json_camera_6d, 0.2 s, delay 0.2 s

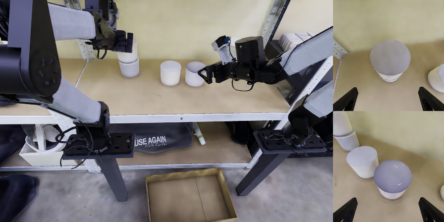R 169 -166 696, -54 -23 81, 81 -39 43, 93. L -183 -252 666, 6 -19 98, 99 10 -4, 94. Camera 970, 3 -69 -72
{"right": {"position": [0.169, -0.166, 0.696], "rotation": [-0.217, -0.891, -0.398, 0.811, -0.391, 0.434], "gripper": 0.093}, "left": {"position": [-0.183, -0.252, 0.666], "rotation": [0.093, -0.977, -0.190, 0.994, 0.102, -0.037], "gripper": 0.094}}

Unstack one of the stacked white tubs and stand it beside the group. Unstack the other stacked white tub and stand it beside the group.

{"right": {"position": [0.229, -0.181, 0.698], "rotation": [-0.219, -0.931, -0.291, 0.888, -0.314, 0.335], "gripper": 0.095}, "left": {"position": [-0.180, -0.246, 0.665], "rotation": [0.096, -0.982, -0.164, 0.993, 0.107, -0.058], "gripper": 0.095}}
